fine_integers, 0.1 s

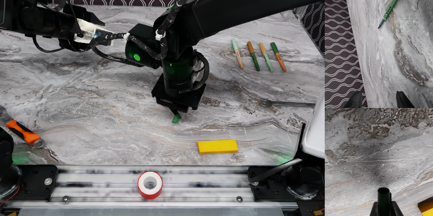R 161 -59 43, 7 -11 -99, -41 -91 7, 15. L 366 154 121, 63 -54 -56, -54 22 -81, 43. Camera -195 -3 489, 64 -3 -77, -1 -100 3
16107,-5931,4266,29792,-6385,1392,1469,36634,15426,12070,-12680,21946,-12676,4304

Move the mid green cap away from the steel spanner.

17659,-4846,1915,29456,-8809,2517,0,36611,15426,12054,-12687,21938,-12681,4380
